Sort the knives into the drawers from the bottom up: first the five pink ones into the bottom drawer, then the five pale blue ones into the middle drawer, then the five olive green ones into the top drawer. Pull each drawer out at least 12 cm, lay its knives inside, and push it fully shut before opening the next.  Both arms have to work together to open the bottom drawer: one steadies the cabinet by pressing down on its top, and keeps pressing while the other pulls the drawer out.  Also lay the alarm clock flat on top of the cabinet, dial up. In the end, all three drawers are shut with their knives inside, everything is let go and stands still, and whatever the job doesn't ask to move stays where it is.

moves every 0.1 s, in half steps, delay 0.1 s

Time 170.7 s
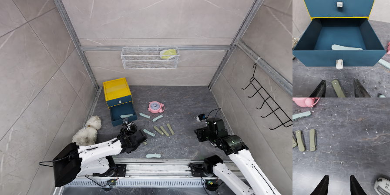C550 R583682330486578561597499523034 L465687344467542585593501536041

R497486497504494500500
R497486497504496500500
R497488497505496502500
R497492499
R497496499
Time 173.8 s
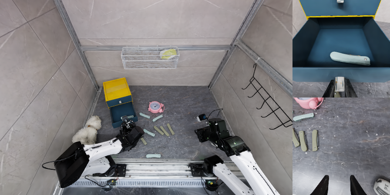C550 R582680330484577562597499526034 L463692350466540585593502536014

L505506491
L505506491
L505506491
L504506494
L503506497
L503506497
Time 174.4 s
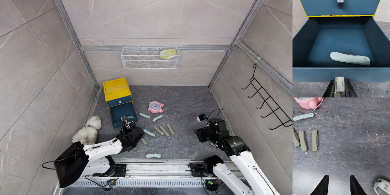C550 R582680330484577562597499526034 L463692349466540585593502536014

L501506497
L501506497
L499506498
L499506498
L499506498
L499504498
L500504500
L500504500
L500504500
L502504499497502499535
L502504499497502499535
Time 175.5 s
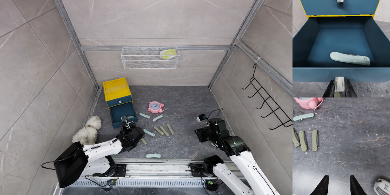C550 R582680330484577562597499526034 L463692349467541585593502536019

L498498501500500500525
L493482505508496503500
L473478492508486508500
L453480476505476511500
L476462469502486510500
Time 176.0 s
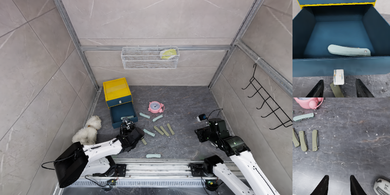C550 R582680330484577562597499526034 L463696347468546582594503535048

L509438470501500508500
L571422484492528506500
L607422492483546505500
L652426500470570506500
L683434502463588509500
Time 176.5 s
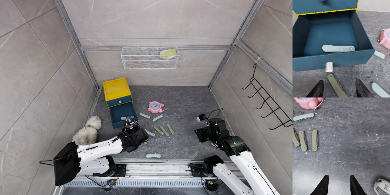C550 R582680330484577562597499526034 L477685343482553583598505518048

L700450513460604512500
L709462518460616512500
L679502545462620513500
L652528574467618509500
L607572592472610510496
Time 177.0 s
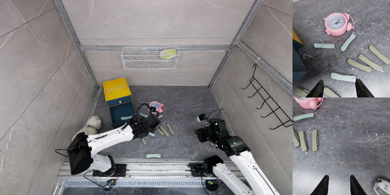C550 R582680330484577562597499526034 L508682348520575564592508462048

L585596597475606508500
L565590590482590503495
L554572588489572500500
L545536572500552494500
L538514556505538491500
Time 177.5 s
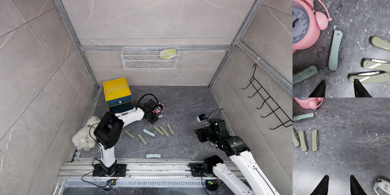C550 R582680330484577562597499526034 L516706366534589529565500424043

L526496532508526492500
L521488524508516492500
L517484519508510494500
L515486520507508495500
L513486521507506495500
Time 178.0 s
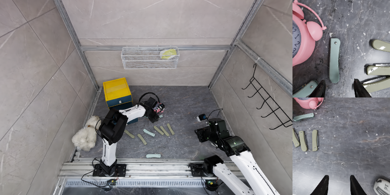C550 R582680330484577562597499526034 L518708369539589524556499417043

L513486521507506495500
L509490516505504496500
L505496511
L503498507
L504498505
